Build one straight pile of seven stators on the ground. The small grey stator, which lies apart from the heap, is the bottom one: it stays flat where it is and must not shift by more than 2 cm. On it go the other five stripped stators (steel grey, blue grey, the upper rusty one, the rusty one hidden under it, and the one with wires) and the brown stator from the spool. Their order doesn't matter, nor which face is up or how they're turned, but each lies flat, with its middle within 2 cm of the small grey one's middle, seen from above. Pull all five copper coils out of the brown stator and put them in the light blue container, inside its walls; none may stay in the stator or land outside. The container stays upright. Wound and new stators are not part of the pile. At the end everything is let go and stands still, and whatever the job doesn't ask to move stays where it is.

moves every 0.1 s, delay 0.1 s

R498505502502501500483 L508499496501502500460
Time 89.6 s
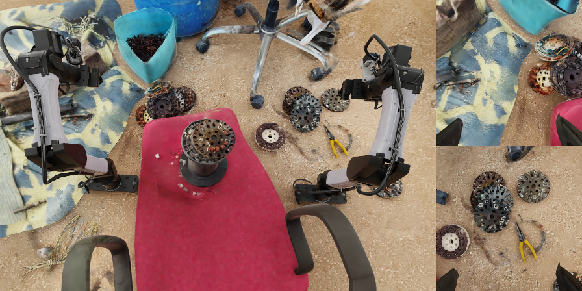C564 R618684388502588548600500494092 L385680400502586550600500496092

R495511504503501500483 L517498493501504500460
R490520506506503501491 L535496484502509499463
R485525507509503501500 L548493477504512499481
R481535508512505502500 L560491469505514498491
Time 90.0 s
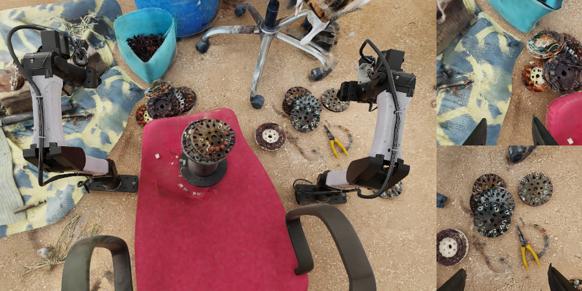C564 R616690391502586551600501494076 L393680398507586550599499488039

R478542510513507503500 L564490466506514498500
R477549510513508504500 L565492466505513498500
R477551510512510504500 L564493468505512498500
R479552510512511504500 L563493470505510498500
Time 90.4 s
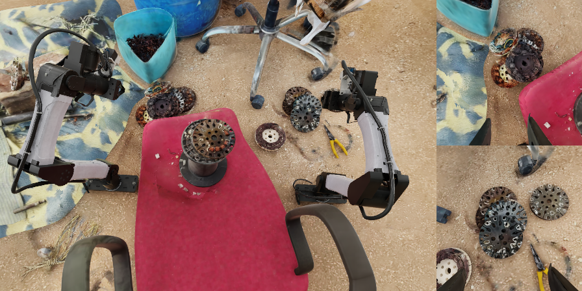C564 R608705396502575566600504493076 L419677387522583551593498463034

R480552511513511504500 L562492473506509498500
R482552510513512504500 L563491476506509497500
R483551509512512504500 L565487478507509496500
R487547509510511503500 L567483477508510495500
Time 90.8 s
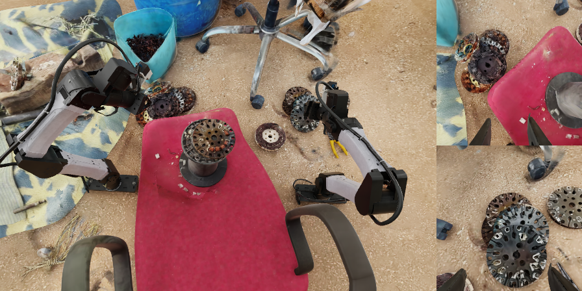C564 R598722402502562578599510489076 L443678375532582547583500444034

R490547508508511503500 L567481476508511494500
R496541506505509501500 L568481476508513494500
R499536504502508501500 L569481475508514494500
R503526503501506500500 L570482474508515494500
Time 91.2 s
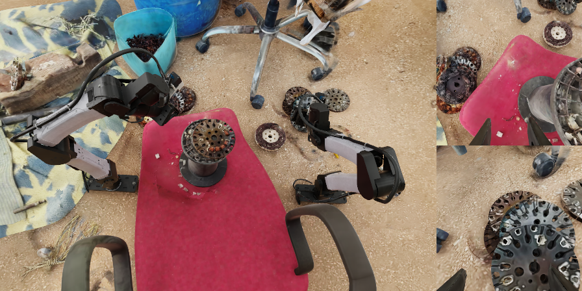C564 R593737406506553584597515484076 L467675366543579544571501429034

R503519503500504500500 L571482473507516495500
R502511501 L568483473507516496500
R502505500 L567483473508517496500
L558489477507515496500
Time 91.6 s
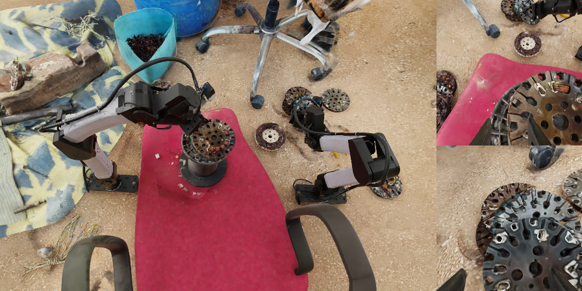C564 R593743406508554584597515481076 L491673356553575539558502418034

L549493480506512497500
L535497486504507498500
L526499488503505497500
L514497493503503498500
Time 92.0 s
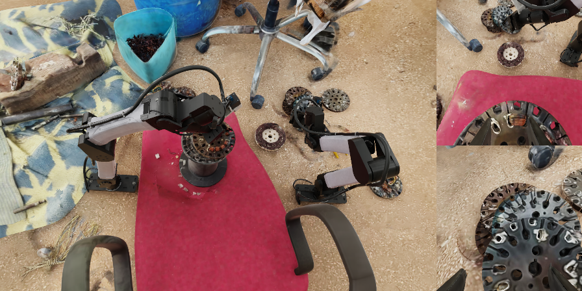C564 R594743406509553584597515480076 L507674351558574536549504413034

L507493496503502497500
L505492499503501498500
L504493500503501498500
L504492499503501498500
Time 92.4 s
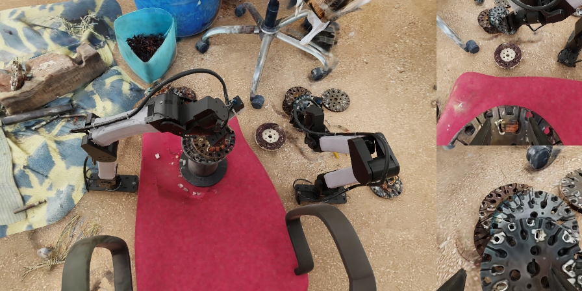C564 R594743406510553584597515479076 L509675349558573535548504412034

L503493499502501498500
L503494499
L502496500
L501497500
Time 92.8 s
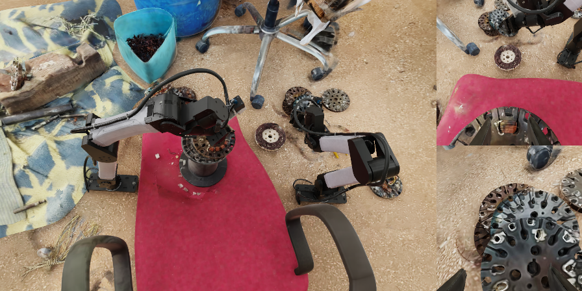C564 R594743406510553584597515479076 L509674349559572536547505412034

L501498500
hold
hold
hold
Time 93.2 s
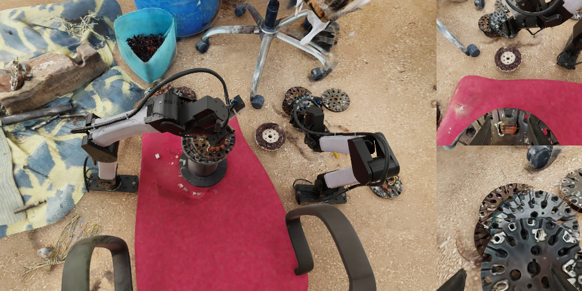C564 R594743406510553584597515479076 L509673349560571536547505412034

R497506502500500497500 L498507500500500501500
R495511504500500495500 L495514499500500503500
R496517503498501494500 L492521499500500505500
R499516503498501494500 L489518500500500504500
R502513503499501496500 L487508500
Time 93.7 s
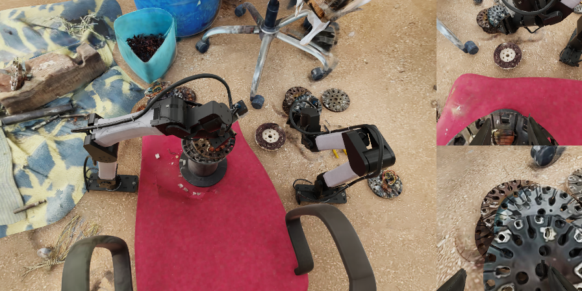C564 R592747408511553584597513480076 L511679349557573536547507412034

R502510503499501497500 L486503500
R502509501498500497500 L486504500
R502508501 L487506500
R501503502 L487506500
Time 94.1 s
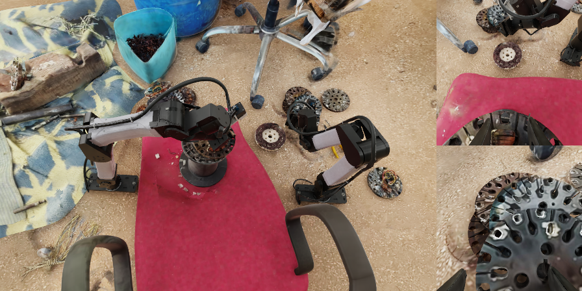C564 R592750408512554583597511479076 L510681349559572536547506412034

R501502501 L488506500
L489506500
L489506500
L489506500
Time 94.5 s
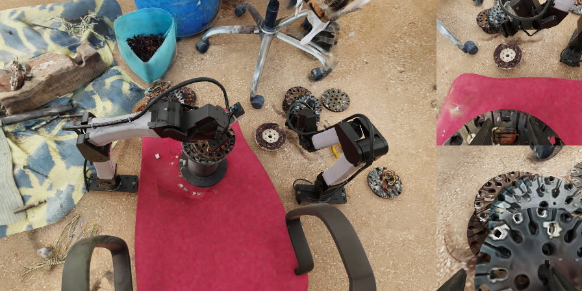C564 R592751408512554583597510479076 L510681349560572537547506412034

L490506500
L492506499
L494506500
L496506500
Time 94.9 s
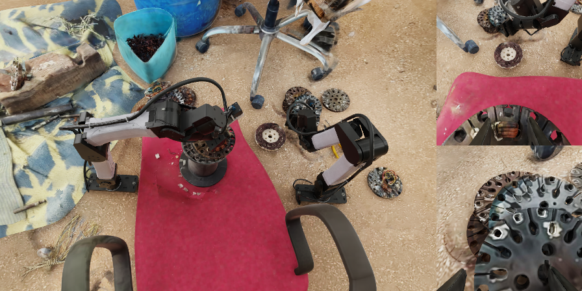C564 R592751408513554583597509479076 L508681349559572537547506412034

L497506499
L498506499
L499506499
L500505500
L500505499
R501499501500501500460 L500505500500500501467
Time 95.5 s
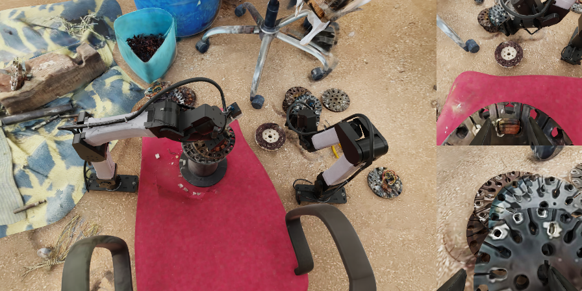C564 R592751408513554583597509480076 L507680349559572537547507412034

R501498501500501501460 L500505500499500501467
R500499500500500502460 L501505499499500501483
R499500498499500503460 L501505499499500501483
R500500500500500500471 L500500500500500500483
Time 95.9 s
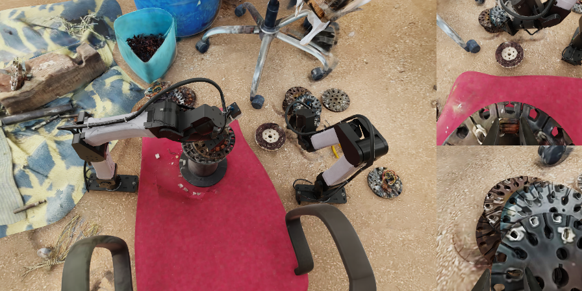C564 R589749409510552585598508484024 L507680349559571537547507412018

R500500500500500500483
R503500499
R504500499
R504500500
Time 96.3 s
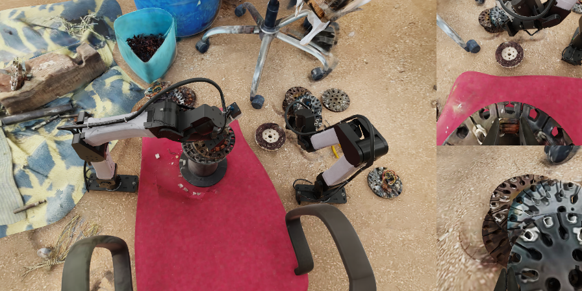C564 R587750409507553585599509486000 L507680349559571537547507412018

R504500500
R504500499
R504500499
R504500500
R504500500
R503497499500502499540
R503495498500502499540
R502490498501501500540 L500498500
R498484499502499502536 L501496500
R499481500503499503527 L501493500
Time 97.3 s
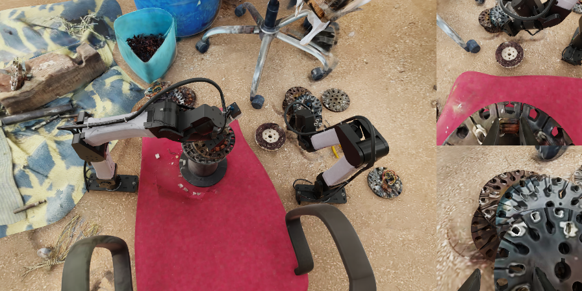C564 R590750407513555583598505482057 L507680349559571537547507412018

R500482501503499504510 L502490500
R503486502502500504500 L503486500500500498490
R504489502502501504500 L503483501500500497490
R504490502502501505500 L503477501500500495490
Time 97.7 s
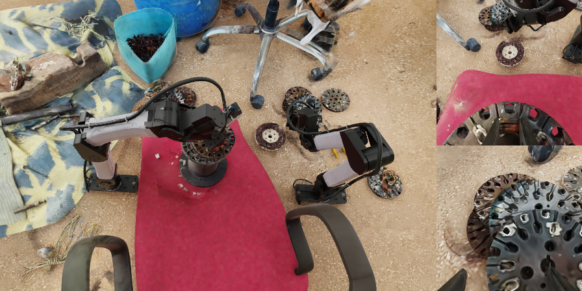C564 R593748406515555582598504479075 L507680349558573537547508412018

R504490503502501505500 L504472501501500494490
R503490503502500505500 L505469501501500493490
R500491503503499505500 L505466501501500491490
R496490504503498505500 L505470501501500491490
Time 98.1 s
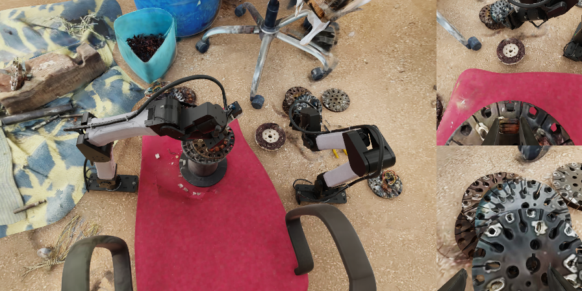C564 R597748405519557580597503475075 L506678349556574537547509412018

R494491504503497505500 L507477501501500492490
R493492504503497505500 L507481501501500493490
R492492504503497505500 L507481501501500493490
R492492504503497505500 L507481501501500493490
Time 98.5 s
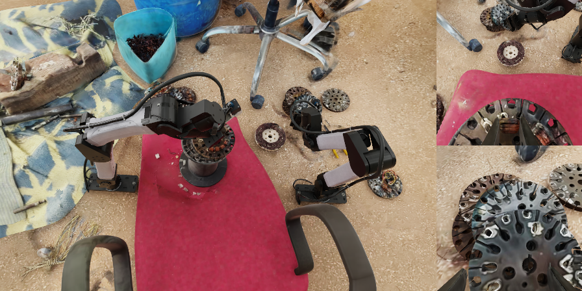C564 R597748405520556580597503474075 L506676349557573537547508412018

R492492504503497505500 L507481501501500493490
R492493504503497504500 L506485501501500494490
R494495503502497503500 L505491501501500496490
R496497503 L503495501
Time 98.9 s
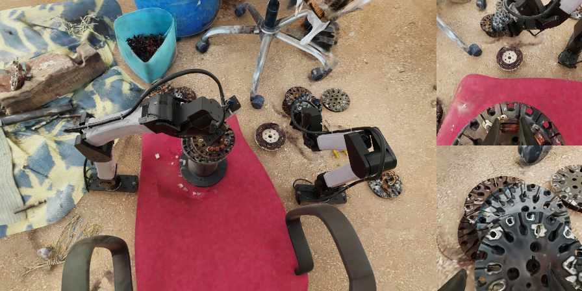C564 R596747406517556581597506476075 L507673349560570537547506412018

R497497502 L502497501
R499498502 L502498501
R500498502
hold
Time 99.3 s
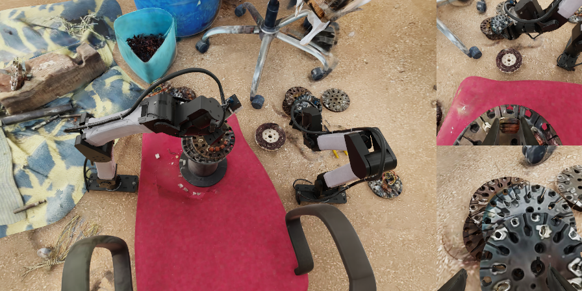C564 R595746406515555582597508477075 L507672349562569538547506412018

hold
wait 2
R499503503
R497508505500500498500
R498515504
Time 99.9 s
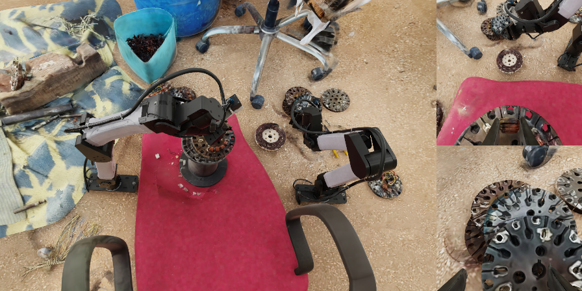C564 R595745407514554583597509478075 L508672349561569538547506412018

R499519502496500497500
R501517501497501497500
R501515501497500497500
R501514500497500498500
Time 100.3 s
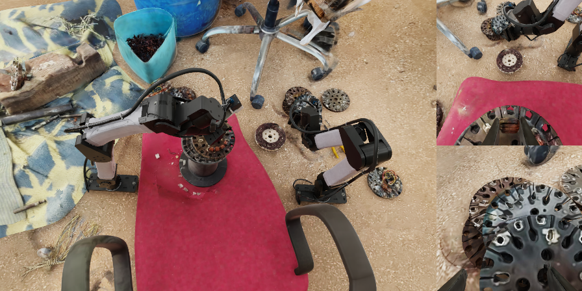C564 R594749409514554583597509477075 L508671349561569538547506412018

R501513499496500497500
R500510498497500498500
R500508498497500498500
R500507498498500498500
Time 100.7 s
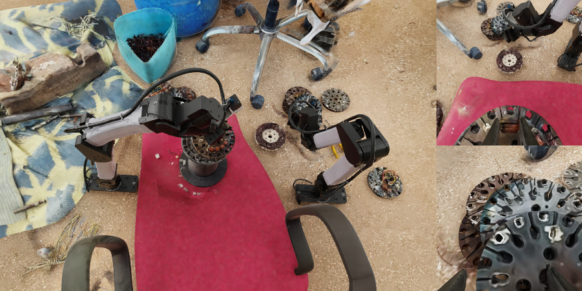C564 R594751409515555582597508477075 L508671349562569538547506412018

R499507499
R500507498498500498500
R500507498497500498500
R501505498
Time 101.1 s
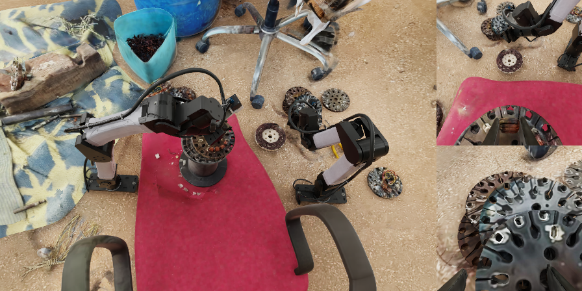C564 R594752409515555582597508477075 L508671349561569538547506412018

R501503499
R501503499
R501502499
R500502499
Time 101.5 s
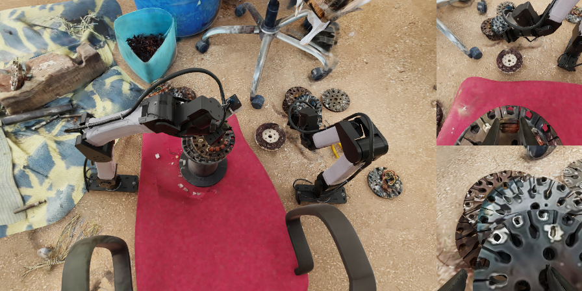C564 R595752409516555582597507477075 L508671349561569538547506412018

R500502499
R500502499
R500502499
R500501499
R500501499
R500501499
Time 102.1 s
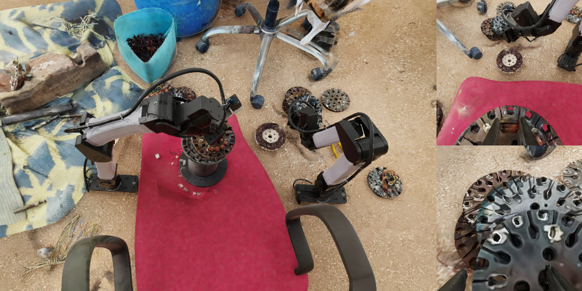C564 R595752409516556581597506477075 L508671349562569538547506412018

hold
R500501498
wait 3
R500501499
hold
hold
R500501499500500500460
R500501499500500500460
R499501499500500501460
